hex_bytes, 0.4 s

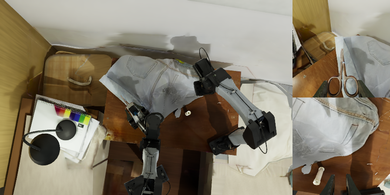R 267 1134 209, 0 100 -1, 98 0 19, 20. L -73 1139 126, -58 40 71, 77 -2 64, 49. Camera 1248, 0 99 15, 100 0 0

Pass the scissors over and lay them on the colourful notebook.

71EAB28CA80B812862C4C8425629359607D375D828
